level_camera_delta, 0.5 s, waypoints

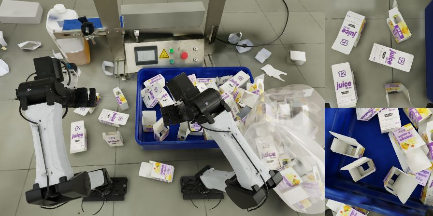R 70 585 308, -14 91 39, 95 1 31, 95. L -289 566 354, 0 88 47, 100 -3 4, 95. Camera 875, 2 87 49, 100 -2 0

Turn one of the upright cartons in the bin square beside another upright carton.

R452508480499493498500
